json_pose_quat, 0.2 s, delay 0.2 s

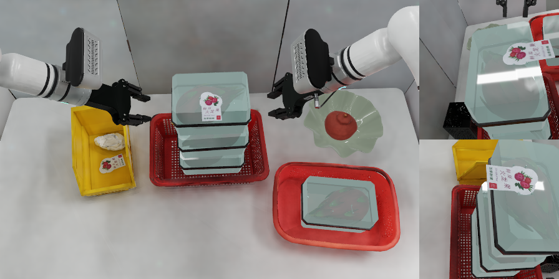R 464 -129 305, 21 49 -84, 97 0 24, 32. L 459 143 300, 23 -64 -73, -97 -8 -24, 33. Camera -3 3 967, 50 0 -87, 0 -100 -1
{"right": {"position": [0.464, -0.129, 0.305], "rotation": [0.098, -0.657, -0.700, -0.261], "gripper": 0.032}, "left": {"position": [0.459, 0.143, 0.300], "rotation": [0.153, 0.653, -0.663, 0.333], "gripper": 0.033}}

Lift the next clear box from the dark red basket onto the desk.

{"right": {"position": [0.466, -0.130, 0.305], "rotation": [0.096, -0.659, -0.699, -0.261], "gripper": 0.033}, "left": {"position": [0.458, 0.145, 0.298], "rotation": [0.153, 0.655, -0.663, 0.329], "gripper": 0.034}}
